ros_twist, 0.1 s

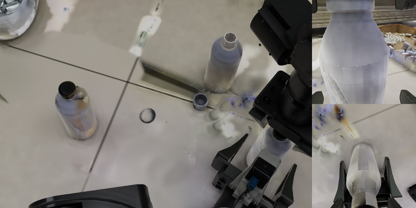R 228 -186 151, -2 -1 -100, -64 -77 2, 53. L 224 -186 56, 82 -58 -3, -58 -82 -1, 89. Camera -4 -2 751, 42 1 -91, 1 -100 0

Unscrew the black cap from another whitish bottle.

right_twist: {linear: {x: 0.000, y: 0.000, z: 0.000}, angular: {x: 0.00, y: 0.00, z: 0.00}}
right_gripper: {position: 0.012}
left_twist: {linear: {x: 0.000, y: -0.011, z: 0.007}, angular: {x: -0.02, y: -0.01, z: -0.03}}
left_gripper: {position: 0.050}
